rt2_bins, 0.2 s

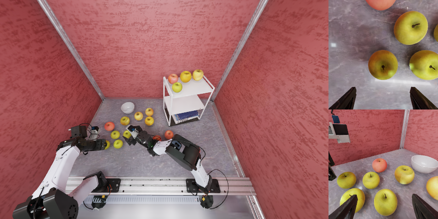R 299 185 124, 52 84 -15, 85 -52 2, 85. L 214 369 98, 36 2 -93, 8 -100 1, 77. Camera -52 -62 799, 64 -1 -77, 0 -100 1

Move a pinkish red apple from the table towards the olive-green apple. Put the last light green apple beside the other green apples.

0 128 128 128 128 128 128 17 128 128 129 128 127 128 38
